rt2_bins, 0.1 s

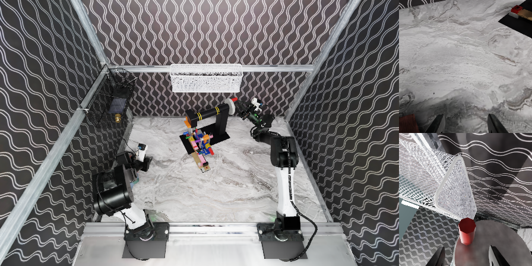R 621 -166 246, 60 72 35, 34 16 -93, 44. L 368 367 63, 80 -25 -55, -32 -95 -3, 44. Camera -125 62 900, 63 0 -78, 0 -100 0

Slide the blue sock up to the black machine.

0 128 128 128 128 128 128 135 125 139 127 128 127 138 134
